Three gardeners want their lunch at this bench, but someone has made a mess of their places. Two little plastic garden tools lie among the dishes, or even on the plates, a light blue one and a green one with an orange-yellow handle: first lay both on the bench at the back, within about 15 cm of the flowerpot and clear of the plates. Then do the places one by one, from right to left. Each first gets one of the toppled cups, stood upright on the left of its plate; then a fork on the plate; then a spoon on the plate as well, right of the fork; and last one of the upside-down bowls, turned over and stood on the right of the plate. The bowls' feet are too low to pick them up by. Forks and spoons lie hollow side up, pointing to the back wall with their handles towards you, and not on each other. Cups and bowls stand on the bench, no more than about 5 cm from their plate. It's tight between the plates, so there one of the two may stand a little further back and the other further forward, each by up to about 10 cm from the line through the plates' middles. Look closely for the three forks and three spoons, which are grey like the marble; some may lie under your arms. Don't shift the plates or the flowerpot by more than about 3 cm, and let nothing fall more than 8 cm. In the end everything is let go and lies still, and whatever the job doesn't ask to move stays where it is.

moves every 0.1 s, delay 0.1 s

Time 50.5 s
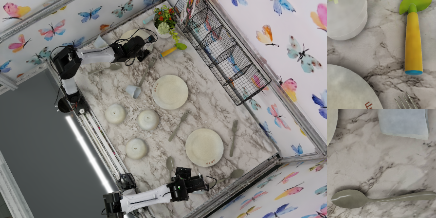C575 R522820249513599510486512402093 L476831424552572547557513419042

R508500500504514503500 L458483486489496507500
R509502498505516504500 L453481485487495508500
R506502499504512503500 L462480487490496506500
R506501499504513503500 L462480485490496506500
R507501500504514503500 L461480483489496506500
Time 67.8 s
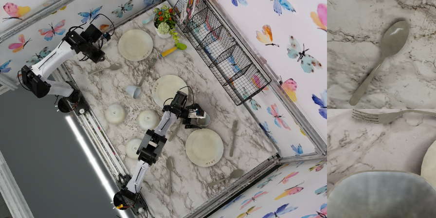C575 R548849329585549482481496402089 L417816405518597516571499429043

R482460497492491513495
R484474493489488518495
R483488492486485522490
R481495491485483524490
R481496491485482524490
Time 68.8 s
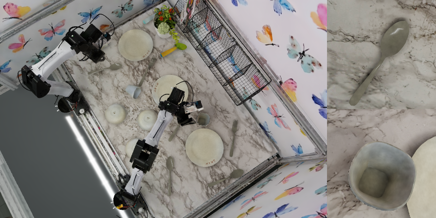C575 R536836328563577492522473406060 L417816405518597516571499429043

R479495491493478523490
R479495492494477523490
R479494492495477523490
R478494492497476522490
R477494492498476522490
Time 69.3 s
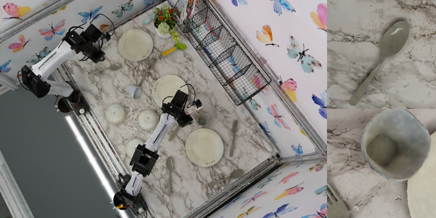C575 R530835325542591499552475418039 L417816405518597516571499429043

R475495491499475522491
R474497490500475521495
R474498491501476520500
R476499491502480517500
R477501491502484515500
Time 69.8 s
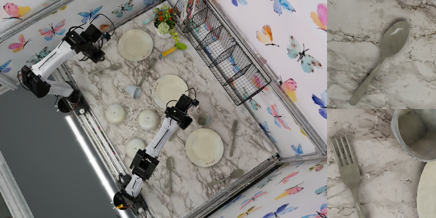C575 R525834324525597507573486433033 L417816405518597516571499429043

R479502491502486513500
R480502492502488512500
R481501492502489511500
R482500492502489510500
R483500492502490510500
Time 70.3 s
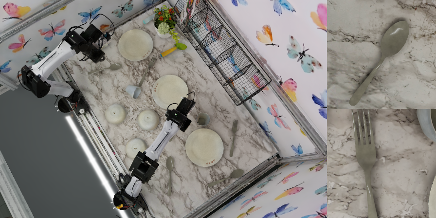C575 R521835322515598510581494442033 L417816405518597516571499429043

R486499493502493508500
R489499494502495507500
R490499494501497506500
R491498495501497505500
R492498495501498505500
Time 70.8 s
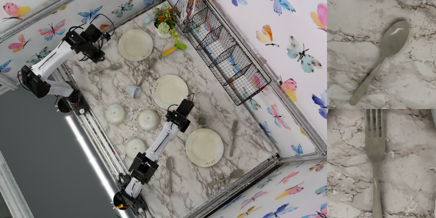C575 R519835321512599511584496446033 L417816405518597516571499429043

R492498495501498505500
R493498496501499504500
R495499497501499503500
R497500498
hold
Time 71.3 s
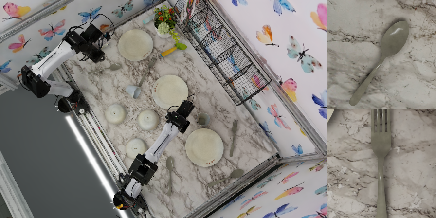C575 R518834321508599513585501447033 L417816405518597516571499429043

hold
hold
hold
R501516501
R501531502
R502543503
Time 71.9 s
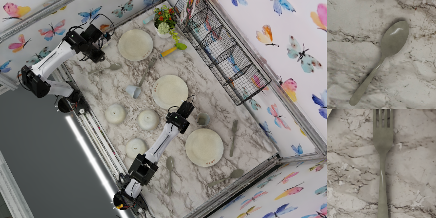C575 R516838319506599511585501448033 L417816405518597516571499429043

R505530507
R508530511503500498500
R509532512502500498500
R506538509
R505538507
